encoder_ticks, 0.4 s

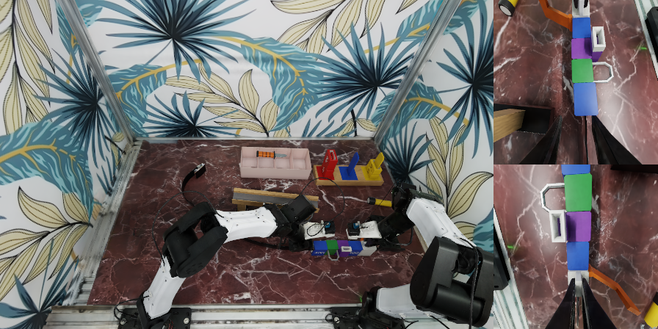R joints -22 80 52 -65 -11 -110, 204 -348 77, -1 20 -98, 100 -2 -1, 8. L joints -60 120 84 -19 15 27, 217 -165 55, 1 -60 -80, -100 3 -4, 41. Camera -116 55 865, 63 -1 -77, -1 -100 1
1798,2957,2640,1306,1922,791,8,1365,3416,3001,1827,2224,2358,41

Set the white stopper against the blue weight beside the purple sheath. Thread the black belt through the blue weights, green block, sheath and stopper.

1798,2957,2640,1305,1918,791,0,1392,3362,2880,1847,2242,2375,42
